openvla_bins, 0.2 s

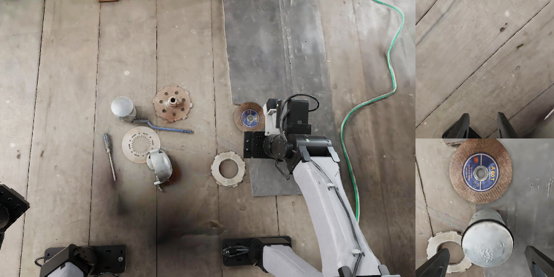R 150 15 724, -13 -3 99, 99 3 13, 89. L -426 142 566, -34 -1 94, 66 -72 23, 34. Camera 768, 13 -19 -97

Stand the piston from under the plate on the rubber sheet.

127 134 138 121 128 127 250 128 128 128 128 128 128 96
